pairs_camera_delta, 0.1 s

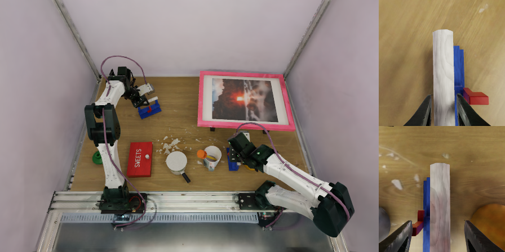R 218 118 934, -2 0 100, 100 1 2, 41. L -228 -126 1080, 43 23 87, 47 76 -44, 16. Camera 950, 0 -51 -86

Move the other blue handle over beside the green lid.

R: position x=+9 y=+8 z=-23 rotation rx=-1.8 ry=+1.9 rz=-0.7 grip=+1 | L: position x=+0 y=-1 z=-1 rotation rx=+0.1 ry=+0.0 rz=+0.0 grip=-16
